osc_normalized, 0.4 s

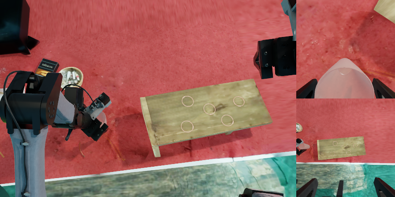R 278 -293 606, 48 1 -88, 2 -100 0, 92. L 373 150 83, 25 -32 -91, -75 -66 2, 92. Camera -1 0 1099, 40 -4 -91, -10 -99 0

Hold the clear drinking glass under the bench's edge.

[0.000, 0.000, 0.000, 0.000, 0.000, 0.000, -1.00, 0.007, -0.010, -0.025, 0.000, 0.000, 0.000, -1.00]
